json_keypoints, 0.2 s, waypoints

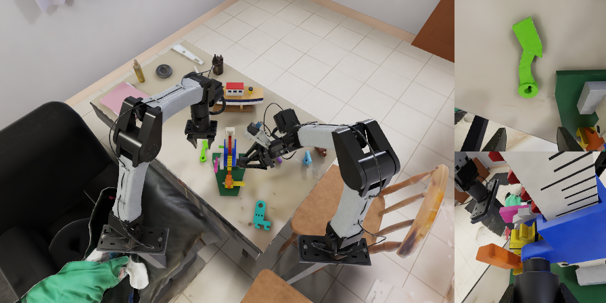R 250 -32 89, -24 87 -42, 89 2 -46, 36. L 314 116 78, -23 -1 -97, -1 -100 1, 45. Camera -189 0 857, 53 3 -85, 5 -100 -1
{"right": {"points": [278.2, -137.4, 139.5, 225.0, -33.0, 101.5, 274.6, -32.0, 75.8]}, "left": {"points": [341.1, 116.9, 194.4, 313.4, 83.8, 77.9, 313.8, 148.6, 77.4]}}

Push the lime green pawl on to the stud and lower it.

{"right": {"points": [278.3, -137.4, 139.5, 240.9, -32.7, 93.2, 258.7, -32.3, 84.1]}, "left": {"points": [342.7, 120.8, 177.9, 311.8, 89.0, 61.8, 312.2, 154.4, 62.1]}}
